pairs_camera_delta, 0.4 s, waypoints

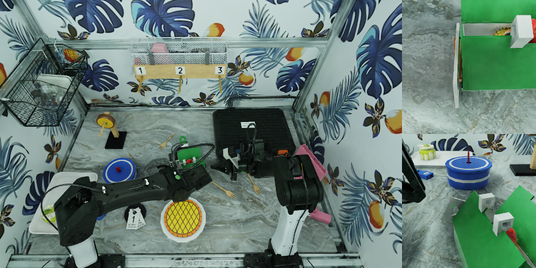R 52 130 909, -99 5 10, 2 -78 63, 0. L -84 180 866, -13 3 99, 96 -23 14, 19. Camera 898, 0 -63 -78

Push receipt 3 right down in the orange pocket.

R: position x=+0 y=-1 z=+0 rotation rx=+0.2 ry=+0.0 rz=+0.4 | L: position x=-6 y=+0 z=+10 rotation rx=+1.5 ry=-3.2 rz=+1.3 grip=-1
